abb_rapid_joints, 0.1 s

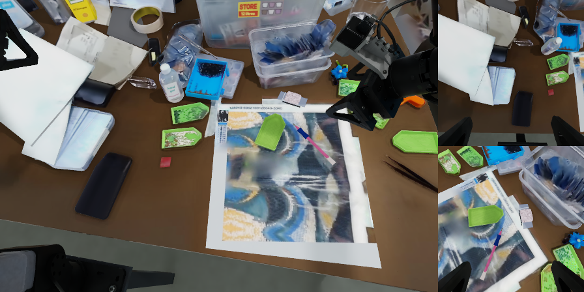R joints 10 98 77 -43 -30 -48, 382 -149 139, 27 57 -78, 91 -42 1, 91. L joints 12 77 99 -85 6 11, 275 356 294, 44 0 -90, 1 -100 0, 92. Camera 60 -5 540, 42 14 -90, 16 -98 -8
T_ROB_R: MoveAbsJ [10.5,98.3,77.1,-42.9,-30.0,-48.3], vmax, fine, tool0;
T_ROB_R: g_MoveTo 91.2;
T_ROB_L: MoveAbsJ [12.1,77.3,98.8,-85.0,5.9,10.6], vmax, fine, tool0;
T_ROB_L: g_MoveTo 92.0;

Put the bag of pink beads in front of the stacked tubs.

T_ROB_R: MoveAbsJ [10.4,98.4,76.5,-41.1,-30.0,-46.7], vmax, fine, tool0;
T_ROB_R: g_MoveTo 92.0;
